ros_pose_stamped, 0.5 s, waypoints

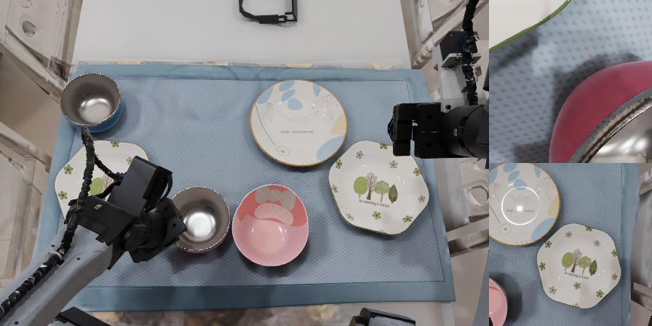R 274 -267 310, 48 2 -88, 3 -100 0, 93. L 190 102 54, 16 -29 -94, 47 -82 33, 7. Camera -1 0 850, 38 -3 -92, -1 -100 3
right_pose: {position: {x: 0.2737, y: -0.2667, z: 0.3105}, orientation: {x: -0.969, y: -0.016, z: -0.246, w: 0.005}}
right_gripper: {position: 0.0932}
left_pose: {position: {x: 0.1900, y: 0.1023, z: 0.0537}, orientation: {x: 0.953, y: 0.254, z: 0.040, w: 0.163}}
left_gripper: {position: 0.0070}

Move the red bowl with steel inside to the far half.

right_pose: {position: {x: 0.2736, y: -0.2667, z: 0.3105}, orientation: {x: -0.969, y: -0.016, z: -0.246, w: 0.005}}
left_pose: {position: {x: 0.1889, y: 0.1058, z: 0.0564}, orientation: {x: 0.952, y: 0.256, z: 0.036, w: 0.163}}
left_gripper: {position: 0.0000}
